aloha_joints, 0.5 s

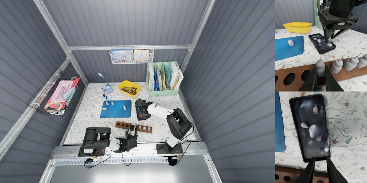R joints 39 93 59 -41 12 38, 278 -123 59, 30 -1 -95, -1 -100 1, 27. L joints -87 114 31 50 -62 -29, 166 -36 46, 90 -35 -26, -36 -93 1, 19. Camera -130 -60 892, 63 -1 -77, -3 -100 -1
[-1.515, 1.989, 0.549, 0.874, -1.079, -0.499, 0.21, 0.681, 1.630, 1.022, -0.722, 0.217, 0.655, 0.29]

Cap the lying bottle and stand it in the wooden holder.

[-1.515, 2.007, 0.565, 0.842, -1.076, -0.511, 0.16, 0.681, 1.630, 1.022, -0.722, 0.217, 0.655, 0.30]
